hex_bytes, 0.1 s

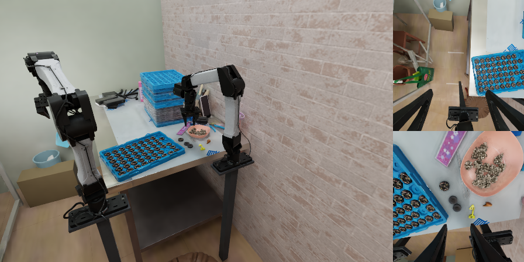R -37 526 1049, -2 100 2, 97 2 24, 43. L -535 339 776, -22 88 41, 87 -1 50, 95. Camera 652, 0 48 88, 100 0 0

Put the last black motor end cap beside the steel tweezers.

8258167B78008008008AF800800800800800800000
